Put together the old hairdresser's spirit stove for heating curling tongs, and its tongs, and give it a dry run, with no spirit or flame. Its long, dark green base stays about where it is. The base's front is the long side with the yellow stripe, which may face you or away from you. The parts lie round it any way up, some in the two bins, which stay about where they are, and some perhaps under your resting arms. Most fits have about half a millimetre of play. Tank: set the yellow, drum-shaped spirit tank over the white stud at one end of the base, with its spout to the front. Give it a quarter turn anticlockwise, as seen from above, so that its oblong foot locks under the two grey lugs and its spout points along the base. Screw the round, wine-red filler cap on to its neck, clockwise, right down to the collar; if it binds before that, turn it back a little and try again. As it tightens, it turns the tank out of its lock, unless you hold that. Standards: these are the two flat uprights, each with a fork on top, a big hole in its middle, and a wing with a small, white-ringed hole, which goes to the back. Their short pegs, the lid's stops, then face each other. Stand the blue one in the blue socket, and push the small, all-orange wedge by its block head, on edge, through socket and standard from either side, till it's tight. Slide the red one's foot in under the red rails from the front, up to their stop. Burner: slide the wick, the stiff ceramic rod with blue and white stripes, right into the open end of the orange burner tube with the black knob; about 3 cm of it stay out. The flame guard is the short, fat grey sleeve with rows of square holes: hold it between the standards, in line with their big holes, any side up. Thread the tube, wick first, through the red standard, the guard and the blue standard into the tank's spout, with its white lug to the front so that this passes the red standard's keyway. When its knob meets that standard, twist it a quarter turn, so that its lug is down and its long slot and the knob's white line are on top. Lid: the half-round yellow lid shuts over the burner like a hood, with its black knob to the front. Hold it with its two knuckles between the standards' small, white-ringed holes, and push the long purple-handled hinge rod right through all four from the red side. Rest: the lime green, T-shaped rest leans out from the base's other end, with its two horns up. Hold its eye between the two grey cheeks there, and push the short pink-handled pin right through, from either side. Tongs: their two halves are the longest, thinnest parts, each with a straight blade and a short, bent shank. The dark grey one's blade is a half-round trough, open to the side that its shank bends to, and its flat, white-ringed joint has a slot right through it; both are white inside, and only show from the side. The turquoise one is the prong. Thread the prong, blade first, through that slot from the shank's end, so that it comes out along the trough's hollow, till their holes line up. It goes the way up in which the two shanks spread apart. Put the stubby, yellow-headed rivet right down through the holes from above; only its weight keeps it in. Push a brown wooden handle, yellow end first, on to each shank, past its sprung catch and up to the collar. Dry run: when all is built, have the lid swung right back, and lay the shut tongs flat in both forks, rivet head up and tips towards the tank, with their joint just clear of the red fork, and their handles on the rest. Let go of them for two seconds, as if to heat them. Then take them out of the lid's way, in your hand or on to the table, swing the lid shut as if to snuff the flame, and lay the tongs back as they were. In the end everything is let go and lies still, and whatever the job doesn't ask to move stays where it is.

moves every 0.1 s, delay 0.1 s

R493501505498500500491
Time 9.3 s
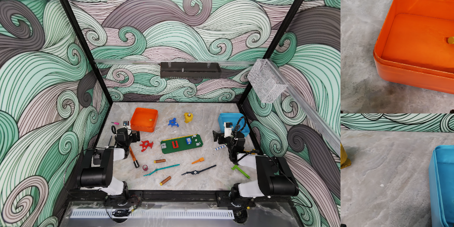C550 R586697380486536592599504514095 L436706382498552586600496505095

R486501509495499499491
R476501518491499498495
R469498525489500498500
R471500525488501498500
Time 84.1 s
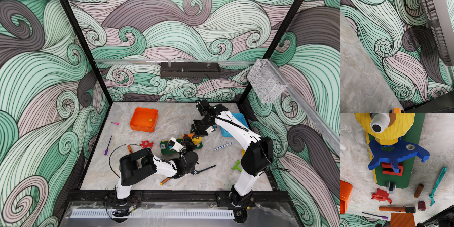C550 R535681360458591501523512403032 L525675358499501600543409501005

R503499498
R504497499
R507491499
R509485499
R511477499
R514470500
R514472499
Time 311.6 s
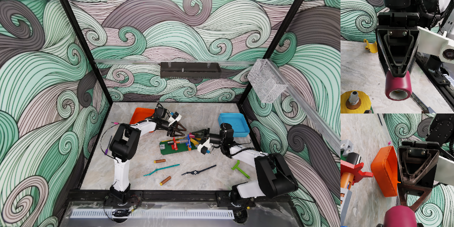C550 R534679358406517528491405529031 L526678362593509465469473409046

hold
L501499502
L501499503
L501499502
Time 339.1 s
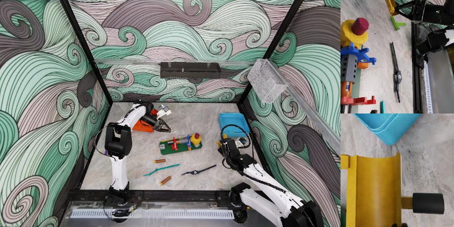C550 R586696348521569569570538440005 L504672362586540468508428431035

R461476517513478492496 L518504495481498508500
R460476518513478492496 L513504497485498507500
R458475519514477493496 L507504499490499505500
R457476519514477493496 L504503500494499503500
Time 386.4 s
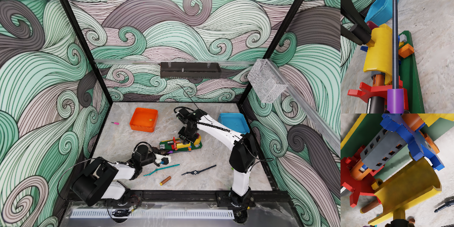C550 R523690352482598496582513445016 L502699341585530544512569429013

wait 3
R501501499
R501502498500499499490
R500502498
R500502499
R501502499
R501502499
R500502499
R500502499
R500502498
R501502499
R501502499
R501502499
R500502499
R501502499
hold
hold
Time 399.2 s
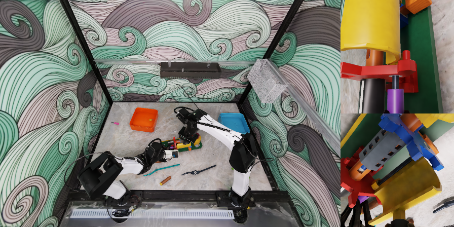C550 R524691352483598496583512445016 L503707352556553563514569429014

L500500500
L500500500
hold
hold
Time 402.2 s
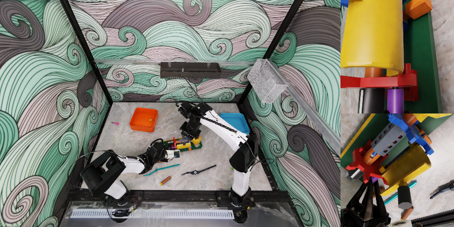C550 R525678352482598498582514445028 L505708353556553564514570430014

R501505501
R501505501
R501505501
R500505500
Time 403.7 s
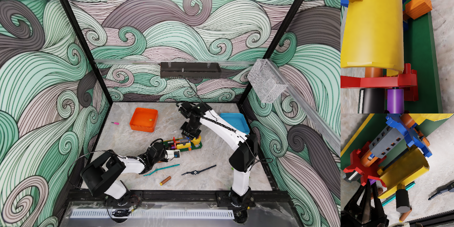C550 R526679353483598497583513446028 L505708353557552564514570430016

L500500500499500500506
hold
hold
hold
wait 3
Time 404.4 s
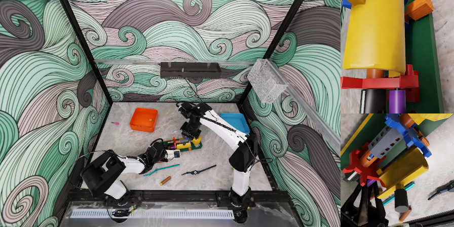C550 R526679352483598497583512446028 L505707353557552564514570430025

hold
hold
hold
hold
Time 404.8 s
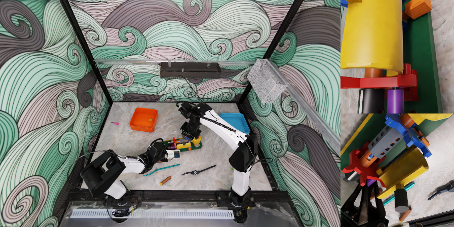C550 R526679352483598497583512446028 L505708353556553563514570430025

hold
R507500497500500499522 L499499498
R514500495500500499522 L497498497
R527499491501499498512 L494496494
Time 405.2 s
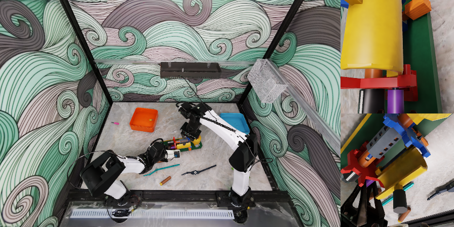C550 R527681352484599495583510445044 L505707353557553563514570430025

R537492489504499500500 L490496490
R536485490506499501500 L488499488
R536485491507498502500 L486502486
R537490492507498500500 L485505484498500503500
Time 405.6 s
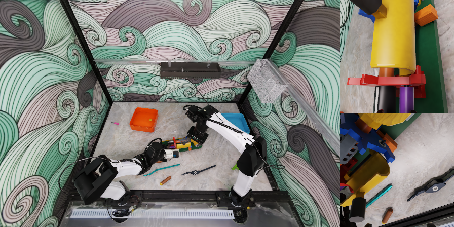C550 R537682347487599492583507445050 L504702351558549565515571432025

R541497490505498499500 L484507483497500504500
R543498491506498498500 L485508485497499504500
R542497492507497498500 L487509487497499504500
R542497492507497498500 L489511488497499504500
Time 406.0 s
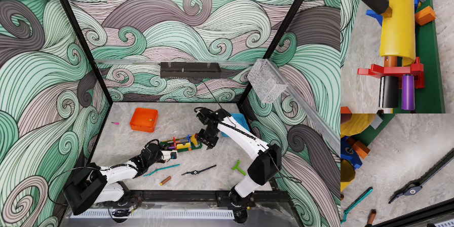C550 R551682342488599492583506445050 L501699348559548565516572432025

R543499491507497498500 L490514491496499504500
R543500491506496497500 L492514494497499504500
R543501490506496497500 L493514495497499504500
R543502491506496497500 L494513496498499503500
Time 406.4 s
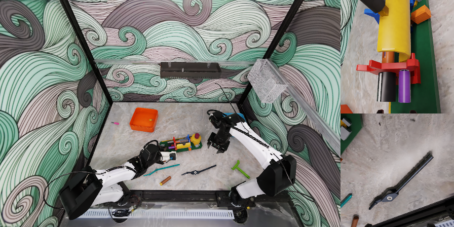C550 R564684337490599494583505445050 L499699346558550564515571431025

R544503489505496496500 L494512496498499503500
R544503489505495496500 L495511497498499503500
R543504489505495496500 L496509498
R544505488504494495500 L497506499
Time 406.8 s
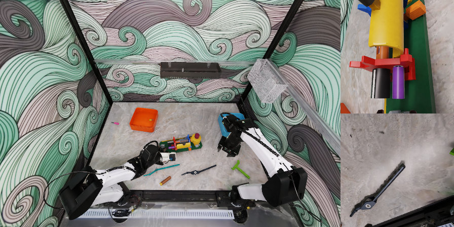C550 R578686333491600496583505445050 L499700346558551564514570430025

R544505488504494495500 L498505499
R544506488504494495500 L499503500
R544507488504494495500
R543507488504493495500
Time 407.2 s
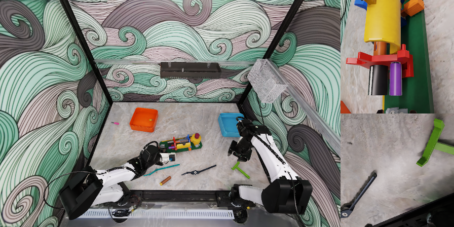C550 R592688328493600496583503445050 L498701345556552564514570430025

R530504494504493495500
R526504496504493495500
R524504497504493495500
R526505496504495496500
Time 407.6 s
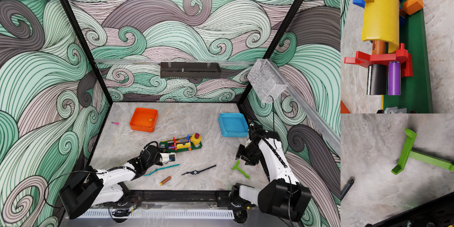C550 R601691324495600497585502447050 L498702345556553564514570430025

R524503496503496495500
R520502498503496495500
R516501500503496496500
R514501500503497496500
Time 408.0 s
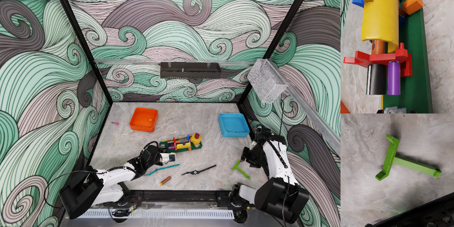C550 R607693322497600497585502448050 L498702345556553564513570430025

R513501500503497496500
R512501499503498496500
R513501499503498496500
R513500499502499496500
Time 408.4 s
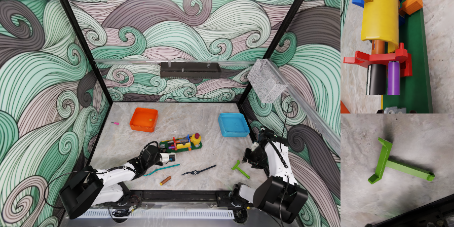C550 R610694321497600498586501449050 L498702345556553564513570430025

R510499500502499497500
R507499501502499497500
R505499502502499497500
R505499502502499497500
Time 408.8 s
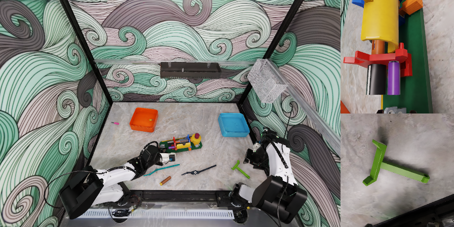C550 R612694321498600499587501450050 L498702345556553564513570430025

R504498502502500497500
R504498501502500497500
R504498501
R503499501
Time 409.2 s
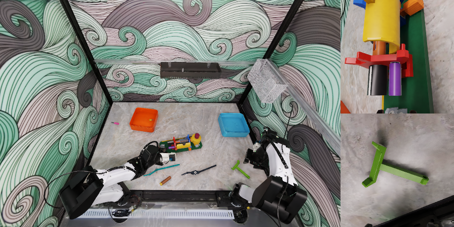C550 R613694321499600500587501451050 L498702346556553564514570430025

hold
hold
hold
hold
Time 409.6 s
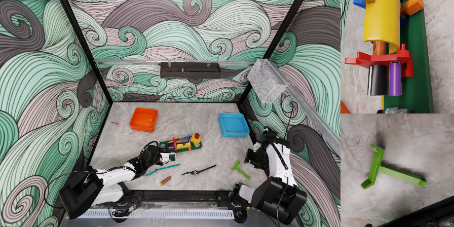C550 R613694321501600500587500451050 L498702346556553564514570430025

hold
L495500499500497498514
L491499498499495497514
L480498497498488495508
L469498496496482493500
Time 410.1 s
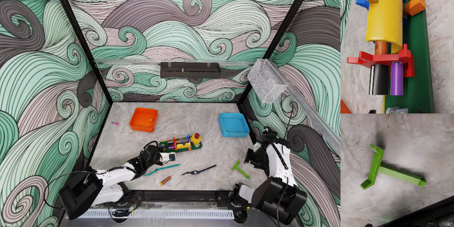C550 R613694321501600500587500450050 L497701346556552565516570430038

L461503498494477492500
L457506501492474491500
L456510505491472492500
L454511507491471491500
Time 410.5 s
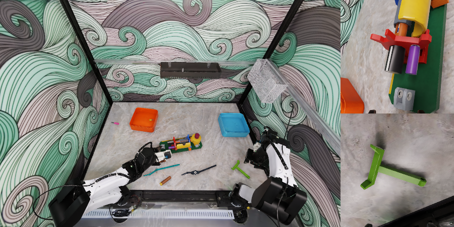C550 R613694321501600500587500450050 L490697345549548573535566433038

L454512509491471491500
L454512509491471491500
L456512510491471491500
L457511510492472490500
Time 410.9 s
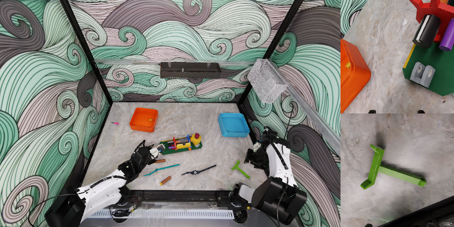C550 R613694321501600500587500450050 L478698349533549580558556441038

L458508511493472490500
L459505513494472489500
L460503514494472489500
L462501516495472489500
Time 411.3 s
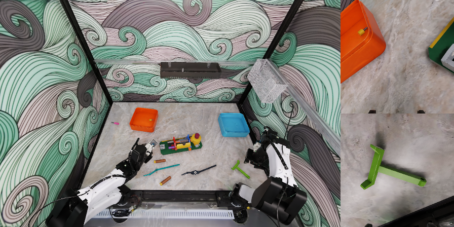C550 R613694321501600500587500450050 L467700353517553583577546455038

L463500517495472489500
L463501516495472489500
L462502516495472489500
L462502516495472489500
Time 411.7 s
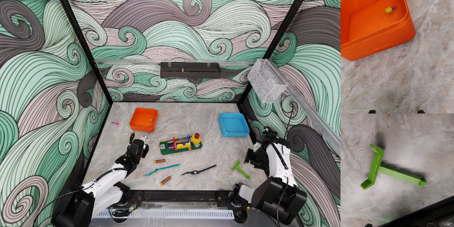C550 R613694321501600500587500450050 L457700359500558582590535475038

L462503516495472490500
L463503516495472490500
L463503516495472490500
L463504516495472490500
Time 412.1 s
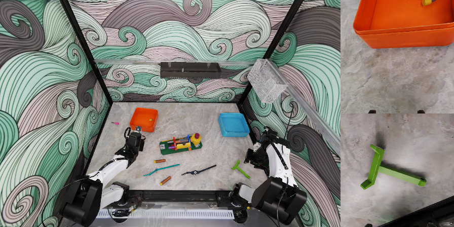C550 R613694321501600500587500450050 L447700365486563577597524498038

L463505516495472490500
L463506515495472490500
L463507514494472490500
L463507514494472491500
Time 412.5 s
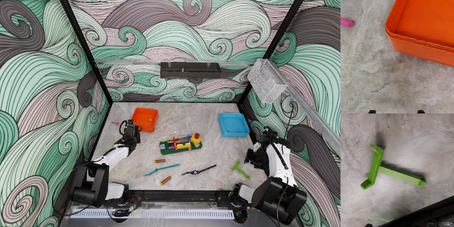C550 R613694321501600500587500450050 L438700373475568568596513523038

L464508514493472491500
L464509513492472491500
L464510512492472491500
L464510511491472491500
